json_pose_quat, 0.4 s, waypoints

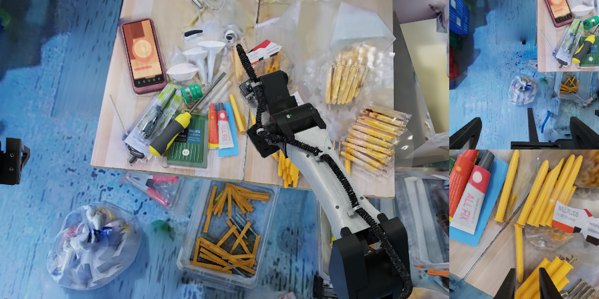R 449 -84 67, 30 9 -95, 64 -76 13, 24. L 274 357 296, 45 1 -89, 2 -100 0, 94. Camera 106 -33 975, 31 4 -95, 13 -99 0
{"right": {"position": [0.449, -0.084, 0.067], "rotation": [0.010, 0.924, 0.349, 0.157], "gripper": 0.024}, "left": {"position": [0.274, 0.357, 0.296], "rotation": [0.003, -0.973, -0.010, -0.229], "gripper": 0.094}}

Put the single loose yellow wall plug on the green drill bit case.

{"right": {"position": [0.447, -0.077, 0.004], "rotation": [0.027, 0.925, 0.362, 0.109], "gripper": 0.023}}
